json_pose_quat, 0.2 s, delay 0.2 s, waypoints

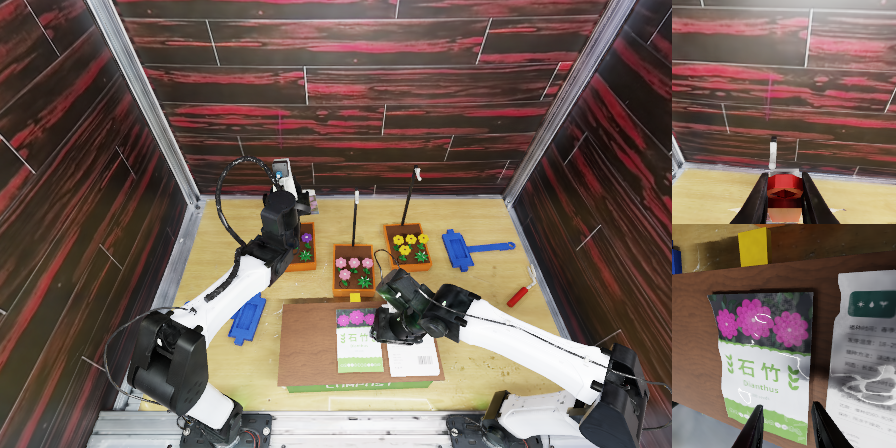R 173 -44 160, 14 39 -91, 4 -92 -39, 36. L 478 171 346, 100 6 -5, 6 -100 3, 25. Camera -116 53 914, 63 0 -78, 0 -100 0
{"right": {"position": [0.173, -0.044, 0.160], "rotation": [0.200, -0.977, -0.007, -0.073], "gripper": 0.036}, "left": {"position": [0.478, 0.171, 0.346], "rotation": [0.011, -0.724, -0.034, -0.689], "gripper": 0.025}}

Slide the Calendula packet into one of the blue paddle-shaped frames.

{"right": {"position": [0.173, -0.042, 0.160], "rotation": [0.226, -0.971, -0.011, -0.074], "gripper": 0.037}, "left": {"position": [0.490, 0.179, 0.302], "rotation": [0.026, -0.722, -0.044, -0.690], "gripper": 0.014}}
